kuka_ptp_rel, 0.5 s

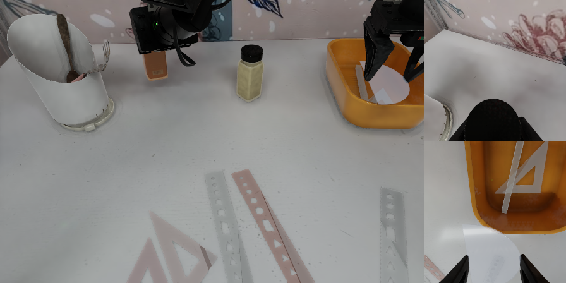R joints 10 110 99 -75 0 14, 374 -242 128, 6 2 -100, -8 -100 -2, 55. L joints -32 127 101 -28 -51 -41, 519 137 126, 72 47 -51, 49 -87 -10, 46. Camera 8 18 360, 70 2 -71, 0 -100 -3

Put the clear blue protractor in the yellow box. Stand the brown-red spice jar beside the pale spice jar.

R: PTP_REL {A1 -5.19, A2 14.49, A3 23.20, A4 -7.41, A5 -0.48, A6 -4.85}
R: GRIP(14.2)
L: PTP_REL {A1 -2.16, A2 -6.01, A3 -10.21, A4 11.89, A5 9.39, A6 10.83}
L: GRIP(0.0)
